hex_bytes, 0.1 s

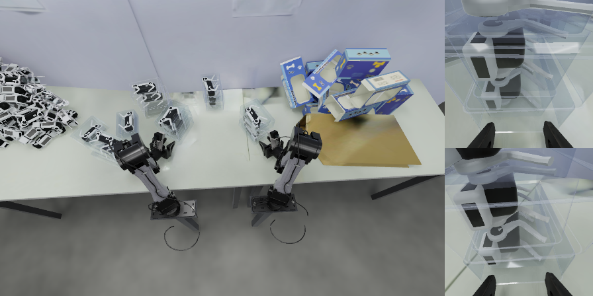R 202 953 532, -48 33 82, 87 3 49, 53. L -307 951 532, 42 32 85, 90 -2 -44, 52. Camera 987, -2 89 46, 100 2 0

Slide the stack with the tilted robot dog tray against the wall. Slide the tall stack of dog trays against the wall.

8387F48A57E280F7FF6F182F7F989E84F8097F06CC
